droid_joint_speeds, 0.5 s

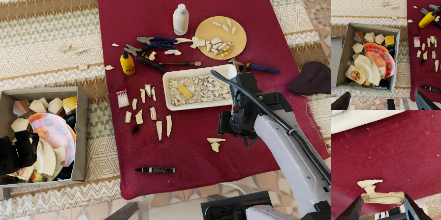R joints -2 88 61 -63 3 17, 257 -248 82, 1 -5 -100, -33 -94 5, 61. L joints 13 77 99 -84 6 12, 273 281 315, 50 3 -87, 2 -100 -2, 92. Camera 153 -22 743, 30 -4 -95, -17 -98 -1

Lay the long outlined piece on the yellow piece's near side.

[-1.10, -0.02, -0.17, 0.18, -0.07, 0.57, 0.45, 0.00, 0.00, 0.00, 0.00, 0.00, 0.00, 0.00]
